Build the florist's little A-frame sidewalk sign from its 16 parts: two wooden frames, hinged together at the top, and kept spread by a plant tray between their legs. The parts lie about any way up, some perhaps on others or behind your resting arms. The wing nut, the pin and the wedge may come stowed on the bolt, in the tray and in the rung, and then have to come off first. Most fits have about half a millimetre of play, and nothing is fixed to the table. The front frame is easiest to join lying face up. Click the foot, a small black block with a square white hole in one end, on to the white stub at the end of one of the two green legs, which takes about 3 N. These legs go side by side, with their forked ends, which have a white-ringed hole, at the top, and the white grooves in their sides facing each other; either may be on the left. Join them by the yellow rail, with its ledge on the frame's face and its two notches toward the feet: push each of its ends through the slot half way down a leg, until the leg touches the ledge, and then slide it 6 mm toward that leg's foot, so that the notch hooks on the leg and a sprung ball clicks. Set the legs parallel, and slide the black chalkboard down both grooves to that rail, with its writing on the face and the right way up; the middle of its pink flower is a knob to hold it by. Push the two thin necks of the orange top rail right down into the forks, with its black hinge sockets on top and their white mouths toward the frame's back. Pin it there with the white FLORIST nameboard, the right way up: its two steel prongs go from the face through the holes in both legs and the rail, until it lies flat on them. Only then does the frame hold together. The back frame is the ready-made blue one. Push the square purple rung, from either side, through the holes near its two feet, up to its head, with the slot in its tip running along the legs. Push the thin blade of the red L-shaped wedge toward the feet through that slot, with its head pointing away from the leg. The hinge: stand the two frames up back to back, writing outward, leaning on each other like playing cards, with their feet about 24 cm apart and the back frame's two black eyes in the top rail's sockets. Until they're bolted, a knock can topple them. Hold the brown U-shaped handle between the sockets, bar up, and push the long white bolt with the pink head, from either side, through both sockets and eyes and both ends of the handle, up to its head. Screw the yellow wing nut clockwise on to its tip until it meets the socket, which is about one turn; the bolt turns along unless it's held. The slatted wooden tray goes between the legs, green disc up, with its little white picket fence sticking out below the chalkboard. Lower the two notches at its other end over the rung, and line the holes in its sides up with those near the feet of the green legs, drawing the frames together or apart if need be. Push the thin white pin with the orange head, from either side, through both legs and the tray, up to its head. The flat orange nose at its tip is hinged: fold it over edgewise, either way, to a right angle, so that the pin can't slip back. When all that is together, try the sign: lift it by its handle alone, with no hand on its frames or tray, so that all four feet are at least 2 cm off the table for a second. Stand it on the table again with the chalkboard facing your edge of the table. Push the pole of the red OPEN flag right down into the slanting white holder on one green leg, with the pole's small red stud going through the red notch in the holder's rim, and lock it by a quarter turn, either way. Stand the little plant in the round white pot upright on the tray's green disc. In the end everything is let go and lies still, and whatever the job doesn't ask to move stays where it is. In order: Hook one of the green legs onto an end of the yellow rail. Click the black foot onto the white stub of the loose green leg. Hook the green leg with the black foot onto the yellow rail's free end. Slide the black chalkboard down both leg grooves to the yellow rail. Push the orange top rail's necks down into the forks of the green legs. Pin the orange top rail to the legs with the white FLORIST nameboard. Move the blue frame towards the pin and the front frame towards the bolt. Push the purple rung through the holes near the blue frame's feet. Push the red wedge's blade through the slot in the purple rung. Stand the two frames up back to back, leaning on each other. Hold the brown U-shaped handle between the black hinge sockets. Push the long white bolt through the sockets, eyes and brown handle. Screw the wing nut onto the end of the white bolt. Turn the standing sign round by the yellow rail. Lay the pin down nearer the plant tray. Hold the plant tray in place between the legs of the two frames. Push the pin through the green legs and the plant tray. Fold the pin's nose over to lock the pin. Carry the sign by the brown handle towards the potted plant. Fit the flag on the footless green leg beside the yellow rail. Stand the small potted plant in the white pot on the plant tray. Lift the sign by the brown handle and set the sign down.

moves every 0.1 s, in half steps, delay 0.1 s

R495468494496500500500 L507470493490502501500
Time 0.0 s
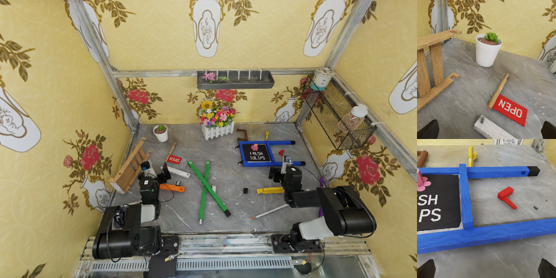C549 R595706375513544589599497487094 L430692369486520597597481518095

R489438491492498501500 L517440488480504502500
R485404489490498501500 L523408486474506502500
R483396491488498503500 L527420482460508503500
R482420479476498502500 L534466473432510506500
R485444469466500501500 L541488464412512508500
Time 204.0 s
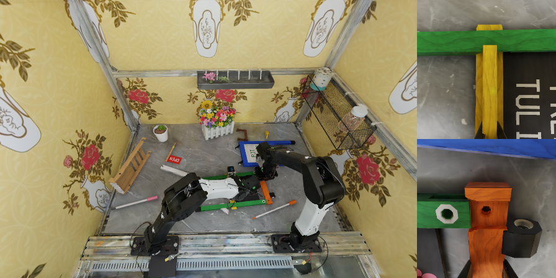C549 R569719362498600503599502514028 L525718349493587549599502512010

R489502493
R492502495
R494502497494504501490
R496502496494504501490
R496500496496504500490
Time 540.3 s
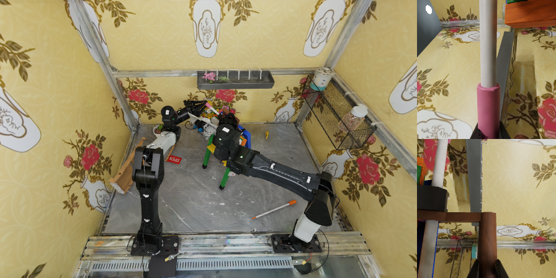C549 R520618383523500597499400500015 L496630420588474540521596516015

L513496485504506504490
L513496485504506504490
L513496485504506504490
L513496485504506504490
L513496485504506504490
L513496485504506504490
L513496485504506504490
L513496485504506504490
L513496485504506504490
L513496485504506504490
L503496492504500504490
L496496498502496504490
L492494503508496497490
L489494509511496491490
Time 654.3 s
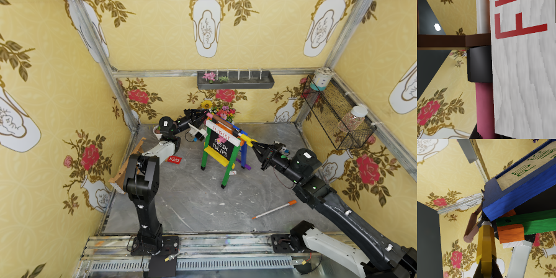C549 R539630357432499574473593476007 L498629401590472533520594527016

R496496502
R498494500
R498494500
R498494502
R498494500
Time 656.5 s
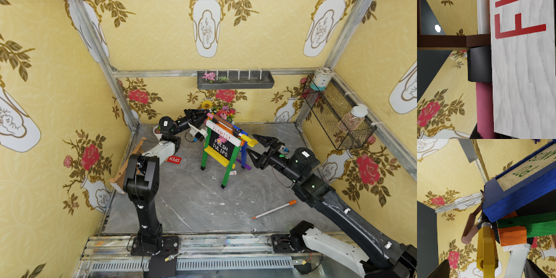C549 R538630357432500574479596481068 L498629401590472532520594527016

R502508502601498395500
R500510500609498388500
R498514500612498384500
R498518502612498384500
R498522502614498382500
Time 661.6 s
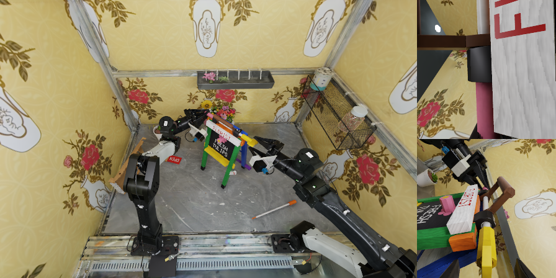C549 R539630357428498569525406524050 L498629401590472532520594527016

R500500500500500500494
R500500500500500500494
R500500500500500500494
R500500500500500500494
R500500500500500500494
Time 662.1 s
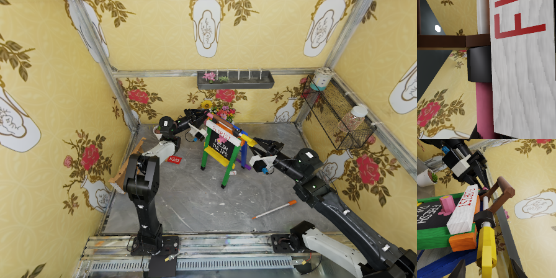C549 R539630357428498569525406524039 L498629401590472532520594527016

R500500500500500500494
R500500500500500500494
R500500500500500500494
R500500500500500500494
R500500500500500500494
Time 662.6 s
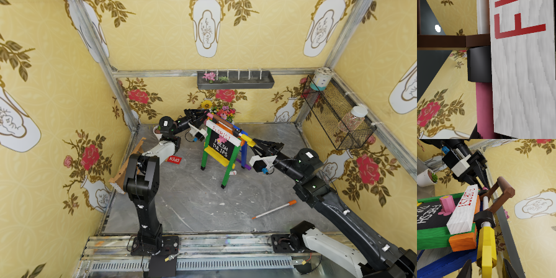C549 R539630357428498569525406524029 L498629401590472532520594527016

R500500500500500500494
R500500500500500500494
R500500500500500500494
R500500500500500500494
R500500500500500500494
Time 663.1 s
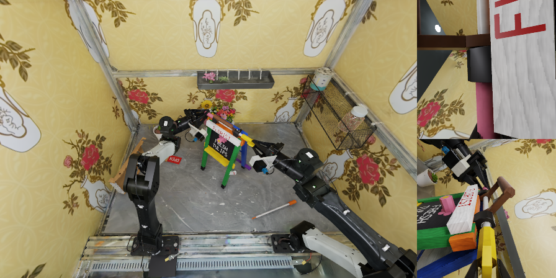C549 R539630357428498569525406524017 L498629401590472532520594527016

R500500500500500500494
R500500500500500500495
R500500500500500500495
R500500500500500500495
R500500500500500500495
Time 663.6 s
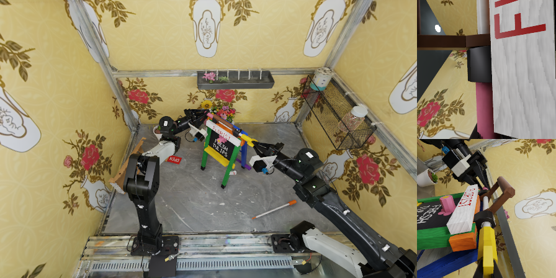C549 R539630357428498569525406524007 L498629401590472532520594527016

R500500500500500500495
R500500500500500500495
R498500502467498533507
R496500502435496564500
R494500505407494590500
R495500506395492604500
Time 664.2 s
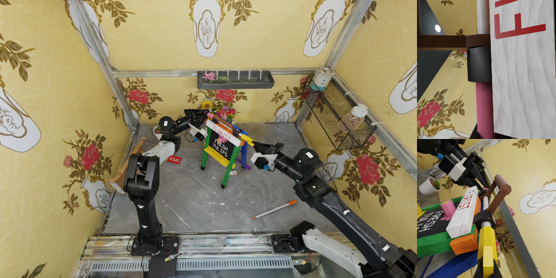C549 R539630357428498569539416538007 L498629401590472532520594527016

R495500506387492612500
R495500506383492615500
R495500506382492617500
R497500506380492617500
R495500506380492617500
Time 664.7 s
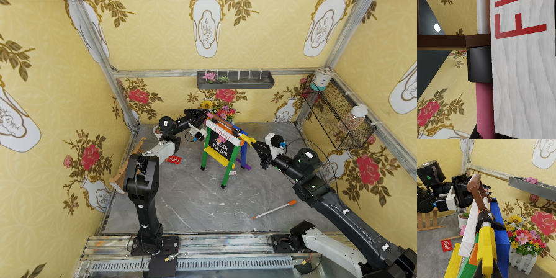C549 R539630357428497569569492571007 L498629401590472533520594527016

R495500506380492617500
R495500506380492617500
R495500508380492617500 L502500498
R495500506380492617500 L504500498
R493500507382492617500 L504500496
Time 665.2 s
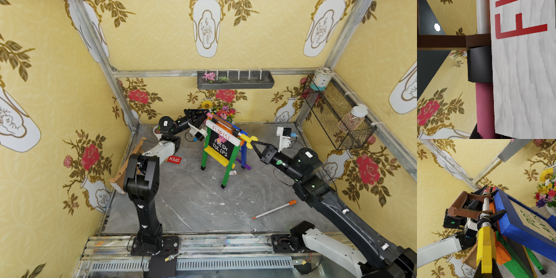C549 R539630357429496570541579546007 L498629401590472533520594527016

R495498506382492617500 L504498496
R493498509382492617500 L502498496
R493498507413494584500 L504498496
R495498506446496553500 L504498496
R494496505474498526500 L502498496
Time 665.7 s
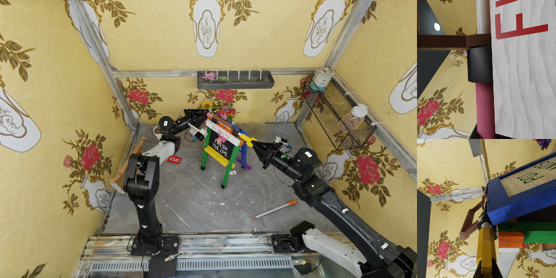C549 R539631358429497571482597486007 L498629402590472533520594527016

R495498506485500513500 L502498496
R495498506493500507500 L502498496
R495498506496500504500 L502498496
R496494504 L502498496
R498492500 L502498496
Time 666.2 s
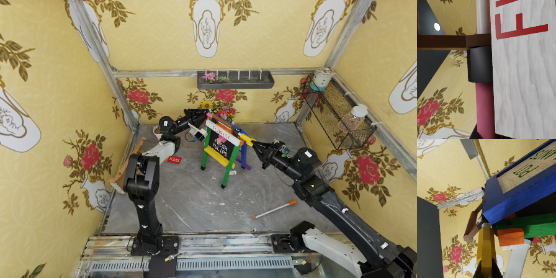C549 R539631358429497571473594477007 L498629402590472533520594527016

R498490500 L502498496
R498492500 L502498496
R498492500 L502498496
R498492500 L502498496
R500492500 L502498496
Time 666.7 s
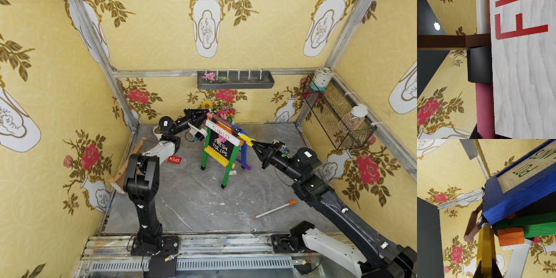C549 R539631358430497571473593477007 L498629402590472534520594527016

R500492500502500500540 L504498496
R500492500502500500540 L504498496
R502492498502500500540
R506494495504500500521
R506492495504500500512
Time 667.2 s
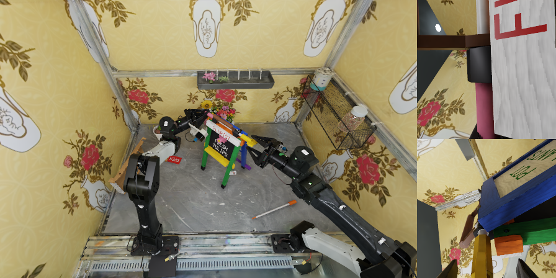C549 R538632359429499571474593475059 L498629401590471533520594527016

R506494495
R504496498
hold
hold
R500502498531502469500
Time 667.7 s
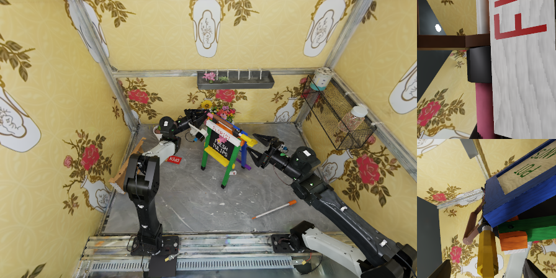C549 R538630358429497571473594477066 L498629401590471533520594527016

R500502500563504438500
R500504500589506412500
R500504500604506399500
R500504500609508392500
R500504500613508388500
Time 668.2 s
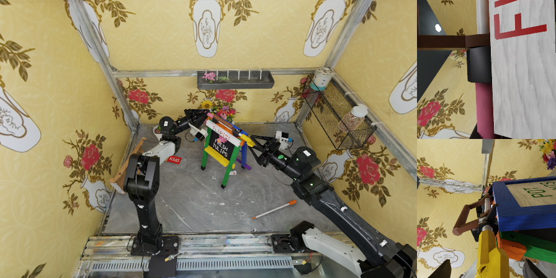C549 R538630358429497570513598517066 L498629401590471532520594527016

R500504500615508386500
R500504500617508385500
R500504500617508385500
R500504500615508386500
R500506500615508386500
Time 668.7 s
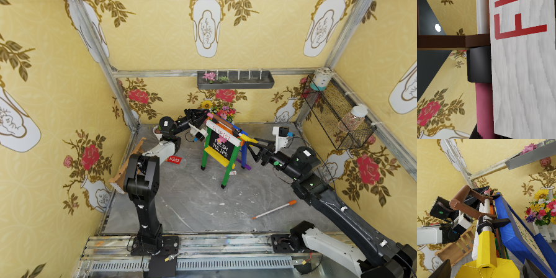C549 R538630358428496570564537568066 L498629401590471533520594527016

R500506500615508386500
R500506500615508386500
R500506500615508386500
R500506500615508386500
R500506500615508386500
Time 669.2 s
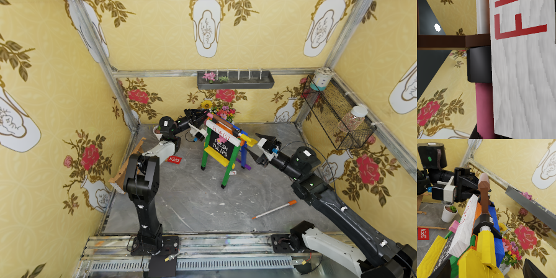C549 R538630358428497569558443558066 L498629401590472533520594527016

R500506500581506417500
R500506500550504449500
R500506500522502476500
R500506500509500489500
R500506500
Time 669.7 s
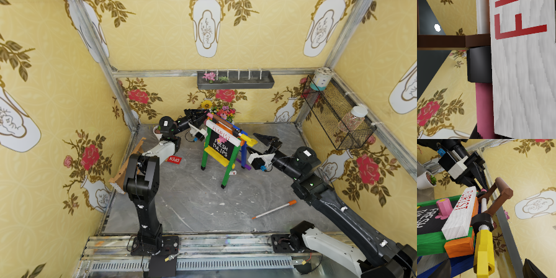C549 R538630358428497569527407524066 L498629401590472533520594527016

R498508500
R498506500
R500506500
R500506502
R500508502
R498506500
R500506500
R500506502
R504510496498502498500
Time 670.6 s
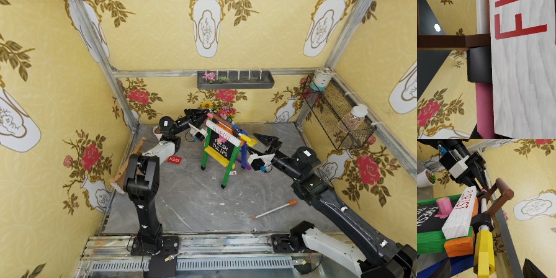C549 R538630358428497569525406523066 L498629401590472533520594527016

R507512491
R505512494
R504512496
R500514502496502496500
R500514502495502494500
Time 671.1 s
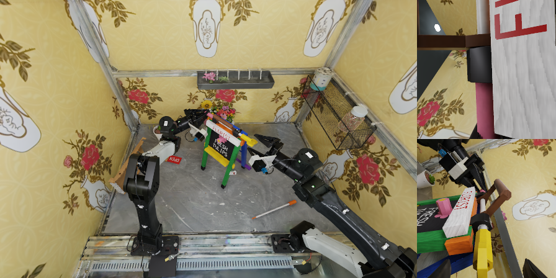C549 R539629357428496569526406522066 L498629401590472533520594527016

R500514502495502494500
R500514502496502496500
R502510502
R502506504
R502506504
R502504502
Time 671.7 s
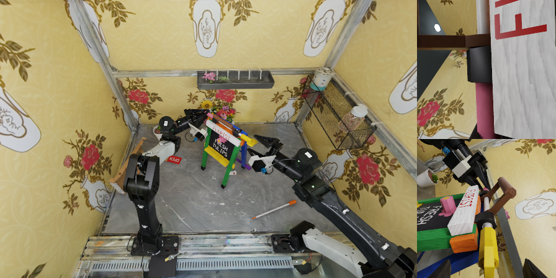C549 R539631357428498569525406524066 L498629401590472533520594527016

hold
hold
R500502500500500498495
R500500500500500500495
R500500500500500500494
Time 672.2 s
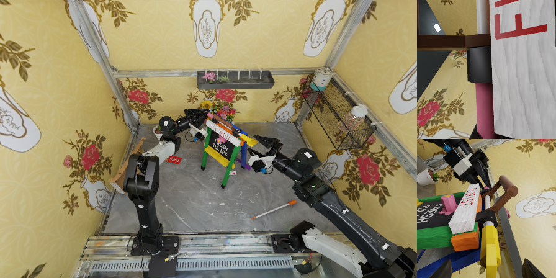C549 R539631357428499570524406524063 L498629401590472533520594527016

R500498500500500500494
R500498500500500500494
R500498500500500500494
R500498500500500500494
R500498500500500500494
